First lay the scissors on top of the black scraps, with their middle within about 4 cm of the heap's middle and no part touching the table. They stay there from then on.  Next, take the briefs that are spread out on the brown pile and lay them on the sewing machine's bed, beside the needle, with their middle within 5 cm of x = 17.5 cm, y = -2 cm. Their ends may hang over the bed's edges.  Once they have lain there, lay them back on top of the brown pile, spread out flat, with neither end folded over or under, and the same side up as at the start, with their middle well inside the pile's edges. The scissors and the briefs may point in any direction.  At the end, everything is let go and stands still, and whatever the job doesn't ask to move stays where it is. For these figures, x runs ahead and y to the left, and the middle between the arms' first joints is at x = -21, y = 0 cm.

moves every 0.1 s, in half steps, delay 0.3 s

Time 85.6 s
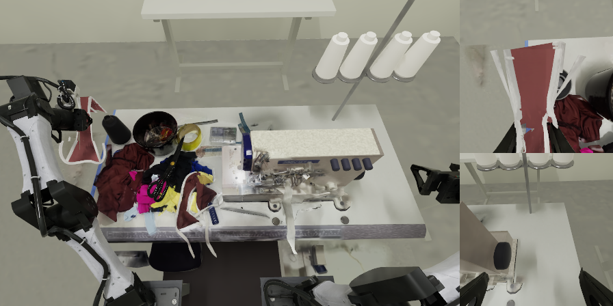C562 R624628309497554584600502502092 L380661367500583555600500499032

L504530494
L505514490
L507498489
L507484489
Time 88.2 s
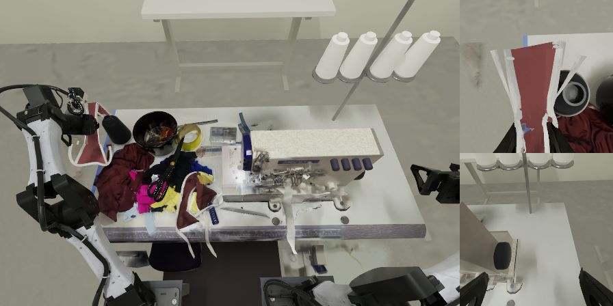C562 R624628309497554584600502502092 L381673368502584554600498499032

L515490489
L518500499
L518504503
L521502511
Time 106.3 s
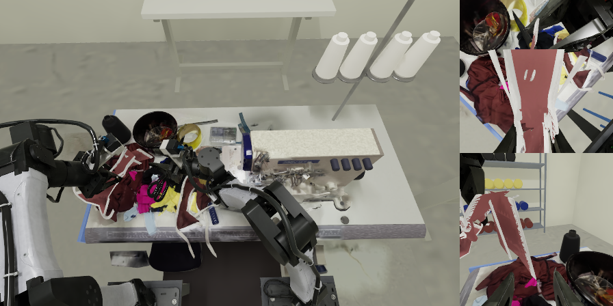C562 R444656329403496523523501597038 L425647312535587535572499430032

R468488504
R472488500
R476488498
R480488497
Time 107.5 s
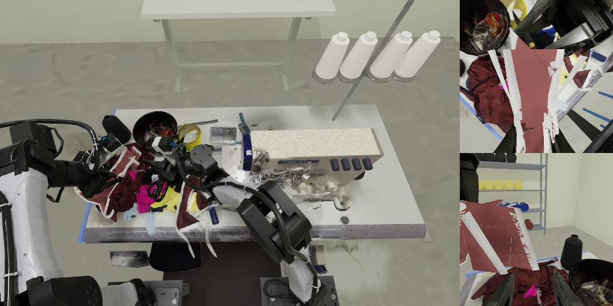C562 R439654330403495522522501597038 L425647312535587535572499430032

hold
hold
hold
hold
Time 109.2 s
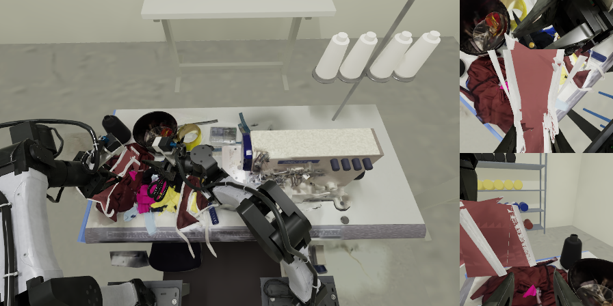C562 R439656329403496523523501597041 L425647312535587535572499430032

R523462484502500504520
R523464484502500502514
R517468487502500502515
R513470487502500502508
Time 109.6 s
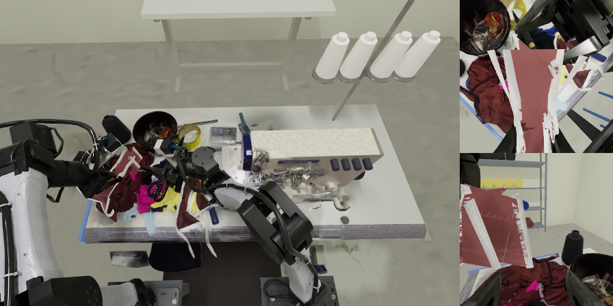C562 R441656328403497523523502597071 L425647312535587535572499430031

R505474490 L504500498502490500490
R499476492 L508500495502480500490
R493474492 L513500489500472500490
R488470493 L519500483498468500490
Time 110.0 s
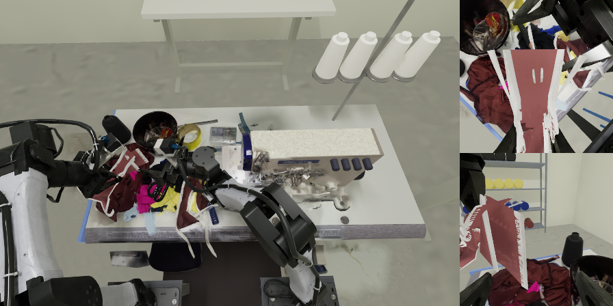C562 R441655327403497523523502597085 L425647312535587535572499431031

R484468497504500506500 L521500483498466500490
R484472503 L519504483496466498490
R486484507 L517506483496464498490
R487496509 L515508483496464498490
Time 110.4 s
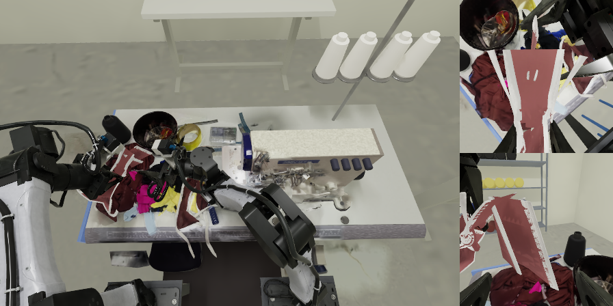C562 R439653326402497522522502598085 L426647311529586541581501441031

R489504511 L517508483496464498490
R491502511 L515506485496462500490
R493500512 L515506487496462500490
R495498514 L513508489496462500490
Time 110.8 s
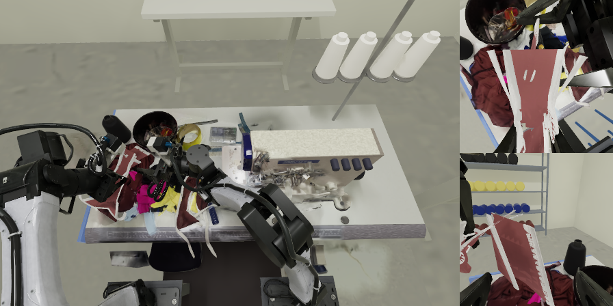C562 R437651327402495522522501598085 L429647309524586545588500453031

R497500516 L511510489496462500490
R499502516 L511510489498462500490
R503500518 L509508487498460500490
R505502518 L509506487498460502490
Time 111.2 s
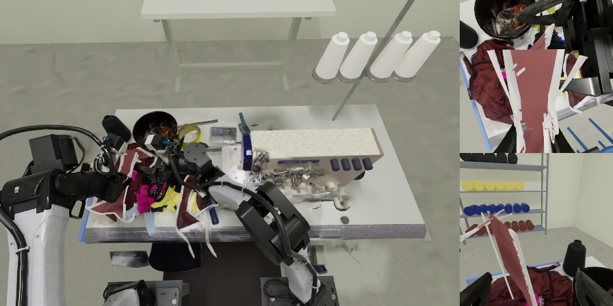C562 R435651329402495522522501598085 L432646308515587547595500470031

R505500514 L503506490498470502490
R505500510 L497508492500480502490
R507500508 L494508494500488502490
R507502508 L498508494500492504490
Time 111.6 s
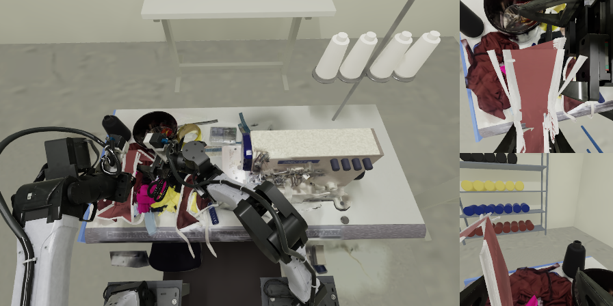C562 R434651330402495522522501598085 L434646307508587548599499485031

R507502508 L500506496500496504490
R506502506 L500506496
R506500506 L500504496
R504500506
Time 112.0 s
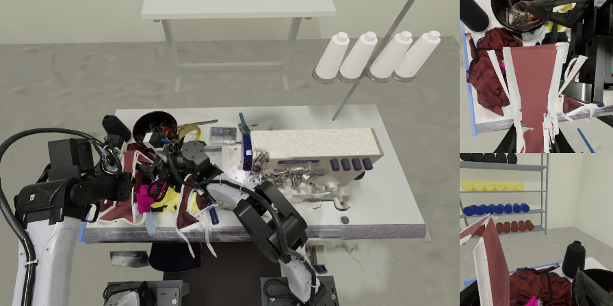C562 R434651330402495522522501598085 L434647307506587548599499489031

R504500504
hold
hold
hold
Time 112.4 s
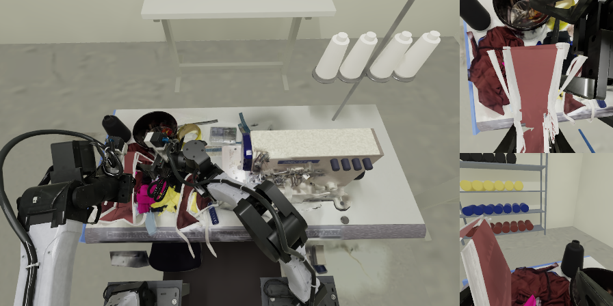C562 R435651331403495522522501597085 L434647306505587548600500490031

hold
hold
hold
hold
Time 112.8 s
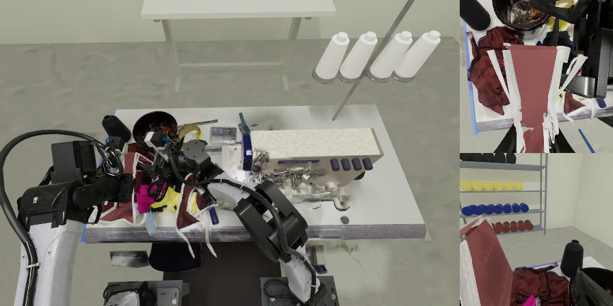C562 R435651331403495522522501597085 L434647306505587548600500490031

R509502491500500500490
R519504485500500500490
R526508476498500498484
R530508470498500498489
R524488474502500502494
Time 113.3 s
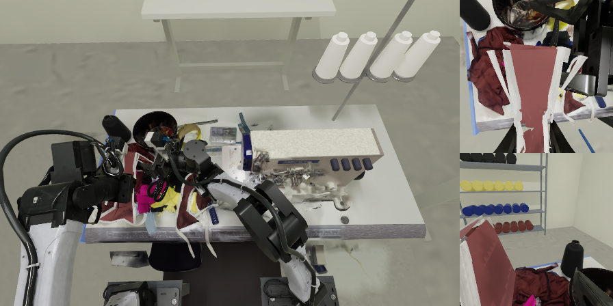C562 R435651331403495522522501598078 L434647307505587548600500490031

R522472474504500504486
R522470474504500504486
R522474472504500504493
R517474479
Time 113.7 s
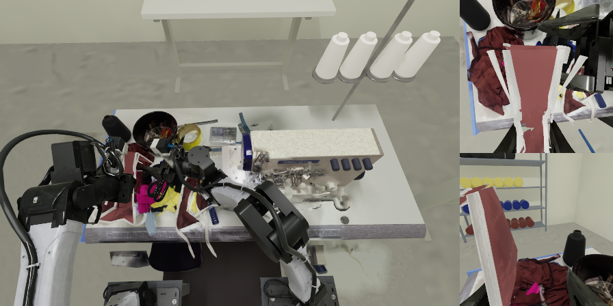C562 R438657328403498522522503597058 L434647307505587549600500490031

R515478479502500502484
R517480477502500502484
R516480473504500504492
R514478475
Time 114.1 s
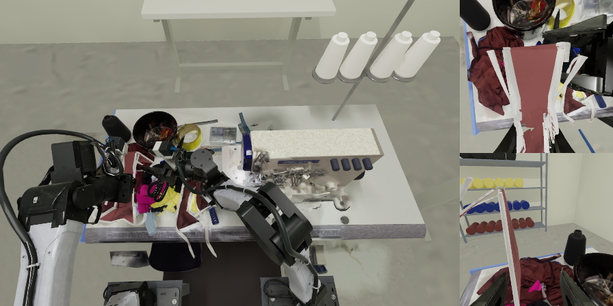C562 R440657327403498522522503597044 L434647307505587549600500490031

R511478477
R509476481
R507472484
R507472484
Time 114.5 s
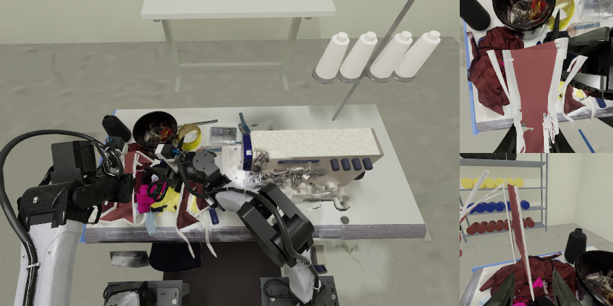C562 R441658325403497522522502597036 L434647307505587549600500490031

R507472484
R507472484
R505476488
R502488494
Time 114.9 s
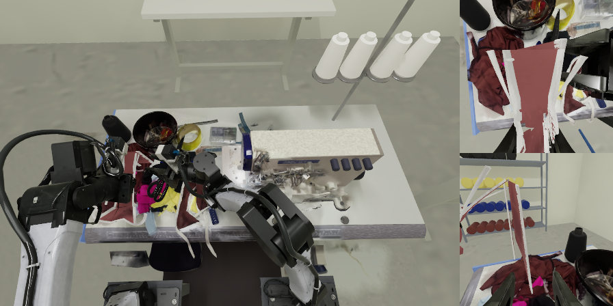C562 R442658324403497522522502597036 L434647307505587549600500490031

hold
R500504498
R500504498
hold
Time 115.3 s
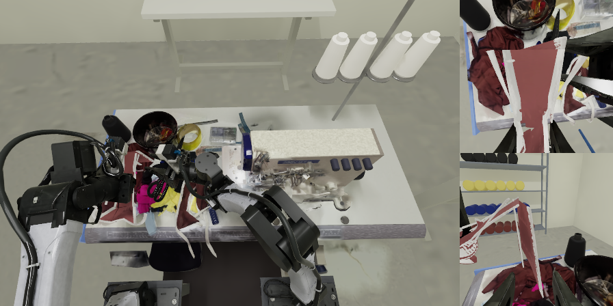C562 R443654324403495522522501598036 L434647307505587549600500490031

hold
hold
hold
R496500498500500500495
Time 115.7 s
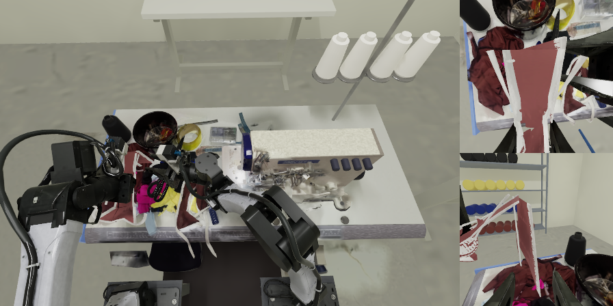C562 R443655323403495522522501597036 L434647307505587549600500490031

R492502495500500500495
R489502491500500500495
R487502489500500500495
R489504491500500500495
R492504495500502500495
R494504498500502498495
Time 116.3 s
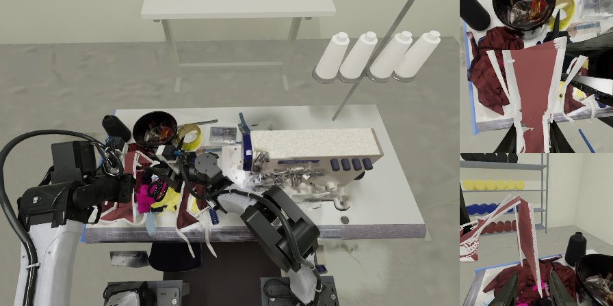C562 R442655323403495522522501598029 L434647307505587549600500490031

R496504498500502498495
R496502498500500500495
R496502498500500500495
R496502498500500500495
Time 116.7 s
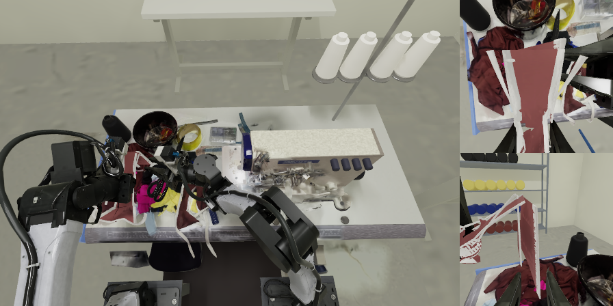C562 R442655322403496522522501598022 L434647307505587549600500490031

R496502498500500500495
R498502500500500500495
R498502500500500500495
R500502500500500500495
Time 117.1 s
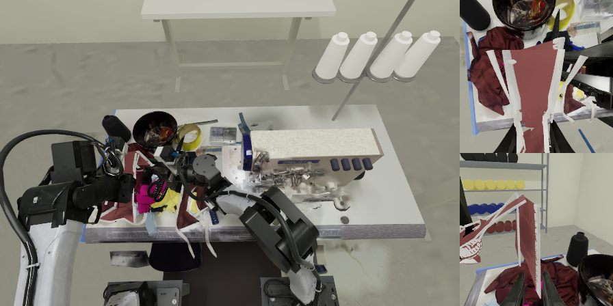C562 R441655322403496522522501598016 L434647307505587549600500490031

R500502500500500500495
R500502500500500500495
R500502500500500500509
hold
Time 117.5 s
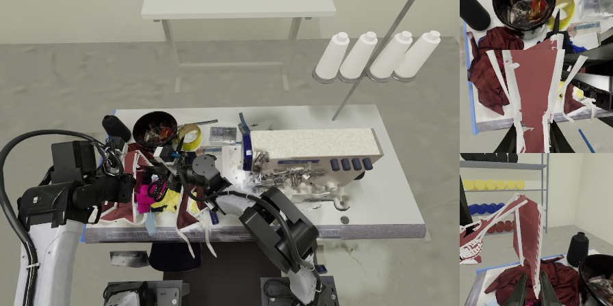C562 R441655322403496522522501598012 L434647307505587549600500490031

hold
hold
hold
hold
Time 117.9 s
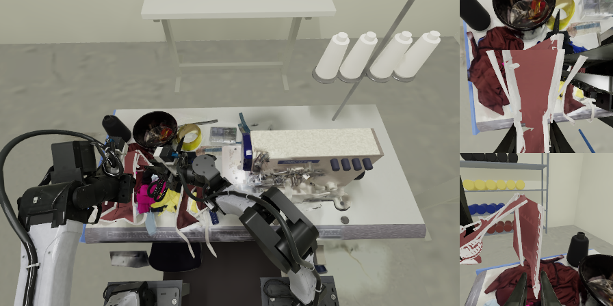C562 R441655322403496522522501598012 L434647307505587549600500490031

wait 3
R498500502508500497500 L498498498
R498498504516502495500 L494498496500502498490
R496496506526502492500 L491496493
R497492508534502492500 L491494491500506498490
R495488508540504491500 L489492489502506498490
R495484510543504489500 L489488489504508498490
R493480512549504489500 L489486489504508498490
R495476516553504488500 L489486487504508498490
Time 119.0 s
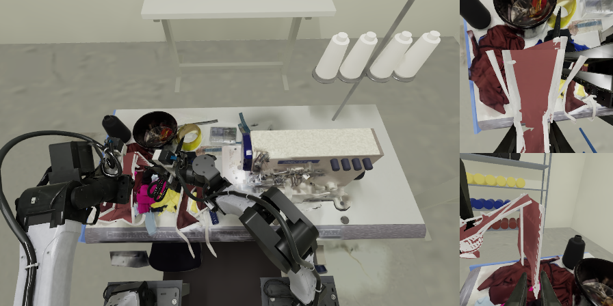C562 R441655322403496522523491597012 L433648306505588548599501489031

R495474516555504488500 L489484487504508498490
R495472516557504488500 L489484489504510498490
R495470518559504488500 L489484489506510498490
R495468518561504490500 L489484489506510498490
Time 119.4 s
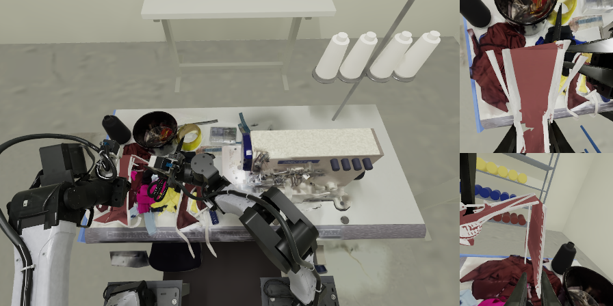C562 R440655323403497522522469593012 L430648304506588547599500487031

R497466518563504490500 L491488487506510498490
R497470520561506488500 L493492486506510498490
R497470520561506488500 L493496488504510498490
R499472520559504488500 L493500488504510498490
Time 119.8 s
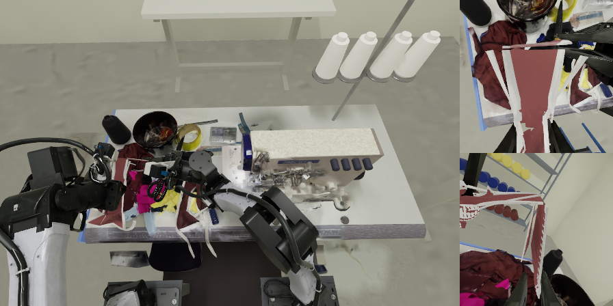C562 R439653324403497522520445581012 L428648302507588547599500485031

R499472520557504488500 L495502488502510498490
R499472518555504490500 L495504490502510496490
R497472516551504491500 L497506492502510496490
R497472516548504491500 L497508492502510496490
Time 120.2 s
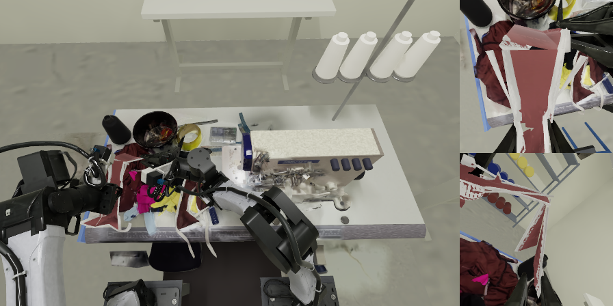C562 R438651325403497523517424563012 L426648301508588547598501482031

R499472516544504493500 L500508494502508496490
R499470518540502495500 L500506496502508496490
R499472516530502498500 L504504498502506496490
R499474512520500499500 L504502500502506496490
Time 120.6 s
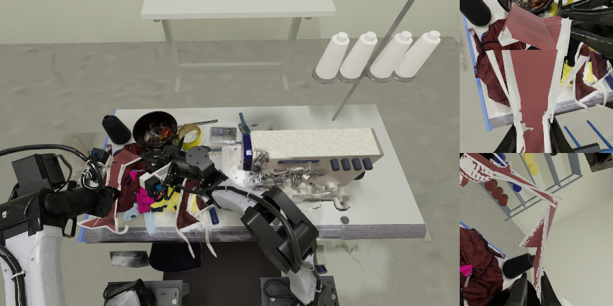C562 R438651326403498523512410543012 L424649299509588547598501479031

R501478512512500499500 L506500500502504494490
R501478512510500501500 L506500500504504494490
R501478510508500501500 L504500500502502494490
R501480510506500502500 L504500500502502496490
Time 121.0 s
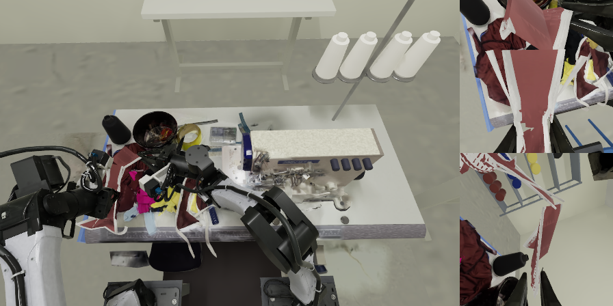C562 R438650326403498523511406534012 L424650299510588547597501477031

R501482508 L506498502
R500486506 L504498502
R502492504 L502500500
hold
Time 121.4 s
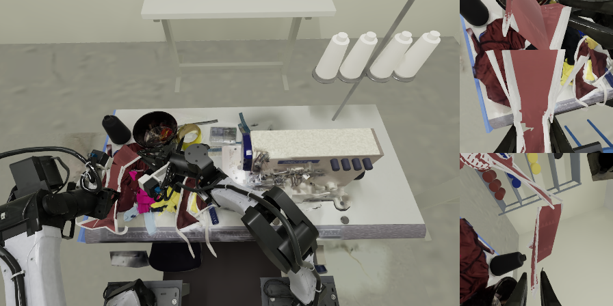C562 R437649327403497524511406532012 L424650299511587547597500477031

hold
hold
hold
hold
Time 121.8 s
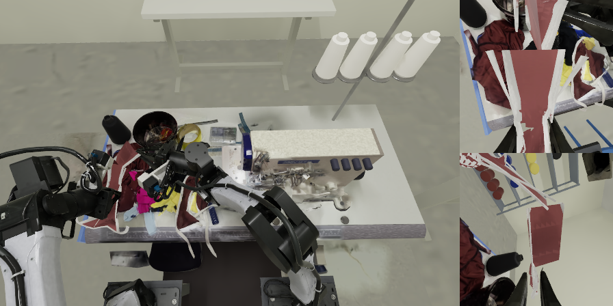C562 R437647328403496524511405531011 L425650299512587548597499476031

hold
hold
hold
hold
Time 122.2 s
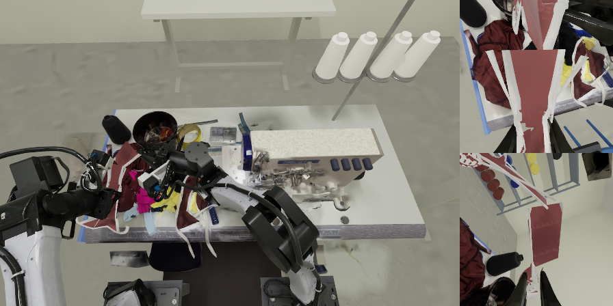C562 R438647328403496524511406531011 L424650299512587548597499476031

hold
hold
R504496500
R508492499
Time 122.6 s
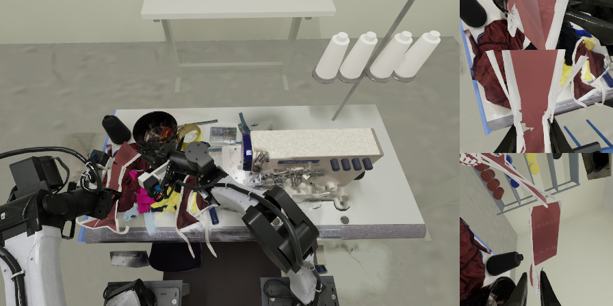C562 R438647328403496524511406531011 L424650299512587548597499476031

R512486501
R516480499
R516474497
R514474497
R510478497
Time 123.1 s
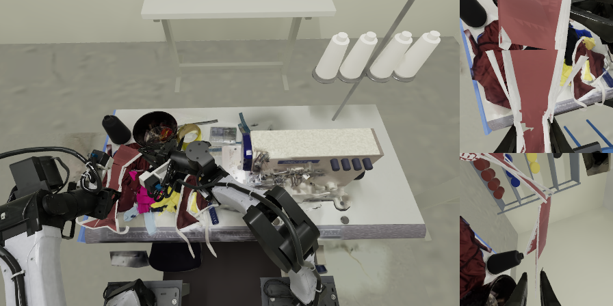C562 R439647329403497524511406531011 L424650299512587548597499476031

R506478500
R502474502
R500468504
R498464506
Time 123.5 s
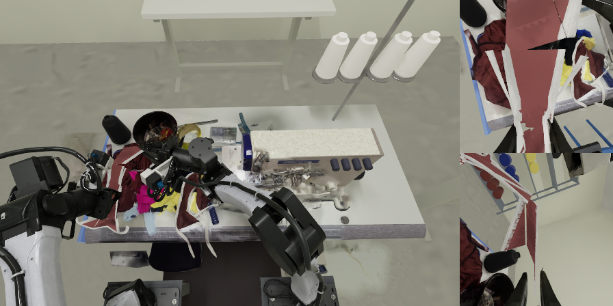C562 R440644329403497524510406532011 L424650299512587548597499476031

R496466506
R494470506
R492474505
R492480505
